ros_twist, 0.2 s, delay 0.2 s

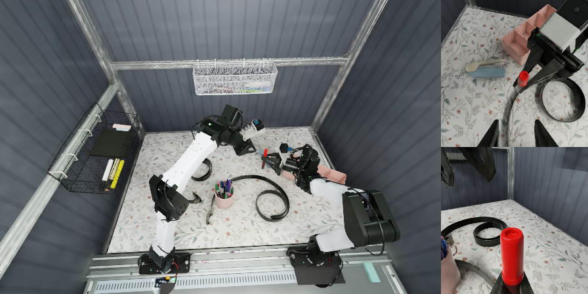R 364 -141 209, 52 85 -10, 85 -52 4, 14. L 357 -71 295, 18 -71 -68, -97 -24 0, 33. Camera -121 69 871, 64 -1 -76, -4 -100 -2

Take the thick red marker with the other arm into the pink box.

right_twist: {linear: {x: 0.087, y: -0.245, z: -0.009}, angular: {x: -0.21, y: 0.21, z: -0.37}}
right_gripper: {position: 0.007}
left_twist: {linear: {x: -0.005, y: 0.042, z: 0.001}, angular: {x: -0.01, y: 0.02, z: -0.01}}
left_gripper: {position: 0.034}
